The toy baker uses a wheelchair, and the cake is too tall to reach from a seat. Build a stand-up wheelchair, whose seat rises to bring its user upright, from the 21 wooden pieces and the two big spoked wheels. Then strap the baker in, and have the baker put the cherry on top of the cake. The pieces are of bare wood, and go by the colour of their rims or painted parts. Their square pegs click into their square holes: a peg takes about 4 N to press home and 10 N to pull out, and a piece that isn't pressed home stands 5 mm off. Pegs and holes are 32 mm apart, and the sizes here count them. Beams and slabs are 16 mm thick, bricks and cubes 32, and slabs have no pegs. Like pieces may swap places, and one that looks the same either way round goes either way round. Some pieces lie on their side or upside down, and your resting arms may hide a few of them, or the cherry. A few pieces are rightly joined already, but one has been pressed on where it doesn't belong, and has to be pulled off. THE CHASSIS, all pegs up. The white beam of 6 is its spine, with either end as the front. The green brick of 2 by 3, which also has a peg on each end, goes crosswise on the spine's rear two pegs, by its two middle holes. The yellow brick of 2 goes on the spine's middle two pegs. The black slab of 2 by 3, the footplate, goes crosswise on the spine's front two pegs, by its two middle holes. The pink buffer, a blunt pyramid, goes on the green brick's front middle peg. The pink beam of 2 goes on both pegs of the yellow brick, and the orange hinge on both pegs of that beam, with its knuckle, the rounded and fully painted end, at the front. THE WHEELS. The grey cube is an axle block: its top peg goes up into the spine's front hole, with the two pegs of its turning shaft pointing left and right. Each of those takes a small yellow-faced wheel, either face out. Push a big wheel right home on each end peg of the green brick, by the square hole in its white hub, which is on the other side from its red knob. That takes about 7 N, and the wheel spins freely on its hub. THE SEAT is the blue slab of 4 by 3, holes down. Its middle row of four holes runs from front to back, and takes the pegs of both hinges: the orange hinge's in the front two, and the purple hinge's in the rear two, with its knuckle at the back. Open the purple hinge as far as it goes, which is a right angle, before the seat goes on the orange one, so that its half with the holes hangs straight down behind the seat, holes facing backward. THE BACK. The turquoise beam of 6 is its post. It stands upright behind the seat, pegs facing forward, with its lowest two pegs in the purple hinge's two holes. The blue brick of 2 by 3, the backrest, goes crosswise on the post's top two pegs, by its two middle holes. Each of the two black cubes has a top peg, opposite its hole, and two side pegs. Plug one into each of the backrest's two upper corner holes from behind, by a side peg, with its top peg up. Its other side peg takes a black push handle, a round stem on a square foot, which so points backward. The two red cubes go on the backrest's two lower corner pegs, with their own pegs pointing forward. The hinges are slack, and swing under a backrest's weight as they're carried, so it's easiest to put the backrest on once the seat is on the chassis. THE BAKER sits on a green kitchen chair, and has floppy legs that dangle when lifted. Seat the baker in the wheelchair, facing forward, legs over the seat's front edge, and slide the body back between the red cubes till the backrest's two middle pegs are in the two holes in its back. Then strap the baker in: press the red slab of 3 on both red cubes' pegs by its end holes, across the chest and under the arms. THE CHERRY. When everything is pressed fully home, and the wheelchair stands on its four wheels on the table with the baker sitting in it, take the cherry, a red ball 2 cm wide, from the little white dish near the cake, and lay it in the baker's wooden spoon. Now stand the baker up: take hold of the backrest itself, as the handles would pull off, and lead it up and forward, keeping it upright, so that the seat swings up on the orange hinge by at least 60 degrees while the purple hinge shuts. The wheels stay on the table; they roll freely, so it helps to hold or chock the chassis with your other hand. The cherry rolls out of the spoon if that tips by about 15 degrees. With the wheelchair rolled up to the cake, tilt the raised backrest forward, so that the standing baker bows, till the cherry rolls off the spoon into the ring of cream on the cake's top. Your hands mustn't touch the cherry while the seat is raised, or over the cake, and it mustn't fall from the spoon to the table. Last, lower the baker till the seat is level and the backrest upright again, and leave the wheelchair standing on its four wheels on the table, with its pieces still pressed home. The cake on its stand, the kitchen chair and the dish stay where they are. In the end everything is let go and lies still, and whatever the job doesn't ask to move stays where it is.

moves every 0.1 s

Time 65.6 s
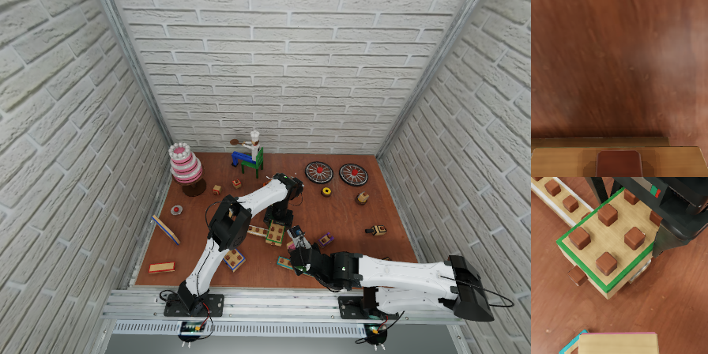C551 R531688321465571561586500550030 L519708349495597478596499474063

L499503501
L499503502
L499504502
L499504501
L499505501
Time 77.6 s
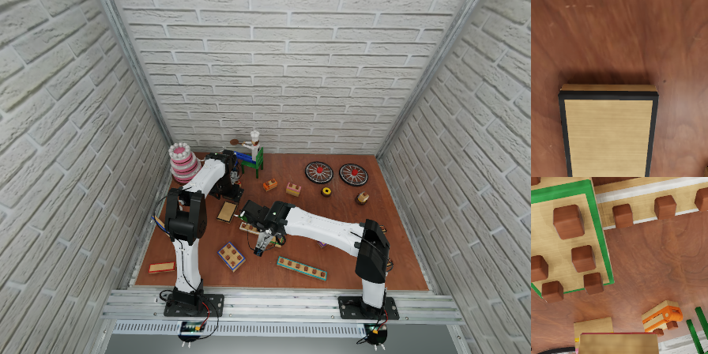C551 R512687346504586550408485535031 L466700378500600498596499471085

R509518503498489483490 L499488503503500500500
R510519500497493487490 L499488503504500501500
R509520499497495489490 L499488503504500501500
R509522498497496490490 L499488503504500500500
R509524498497497490490 L499488503503500500500
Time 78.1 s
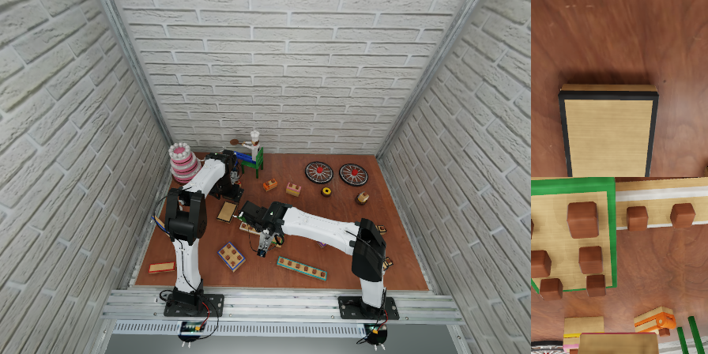C551 R513689347507586551404492527031 L466700378500600498596499471085

R508525499497498491490 L499488503503500500500
R507521499497498492490 L499488503504500500500
R508518498497499492490 L499488503504500501500
R509515498497499493490 L499488502504500501500
R509514498497499493490 L499488503504500501500
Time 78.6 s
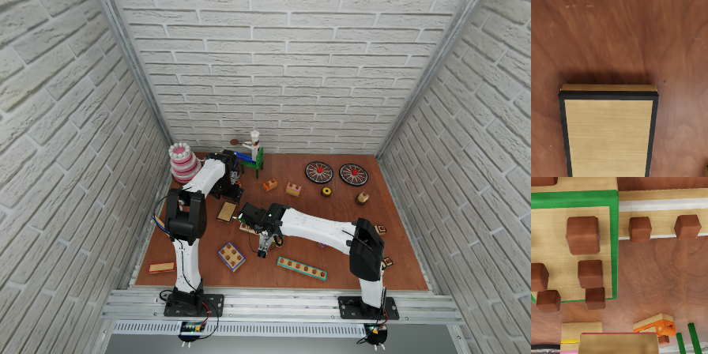C551 R512691347508586551404493526031 L466700378500600498596499471085

R509514498497499493490 L499488503503500500500
R510514498497499493490 L499488503503500500500
R510514497497500493490 L499488503504500500500
R510514497497500493490 L499488503504500500500
R509513497497500493490 L499488503504500501500
